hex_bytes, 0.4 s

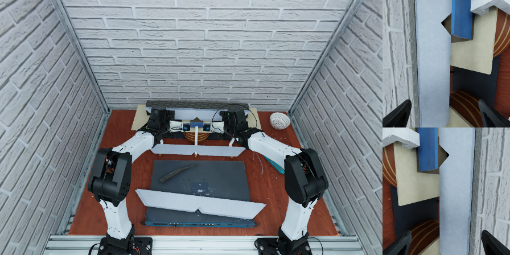R 152 723 623, -27 55 79, 1 -82 58, 87. L -83 730 632, 31 55 77, -1 82 -58, 87. Camera 890, 1 78 63, 100 -1 0

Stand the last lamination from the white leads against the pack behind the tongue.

83E68874AB718049240D58409767504A480A6E10C0
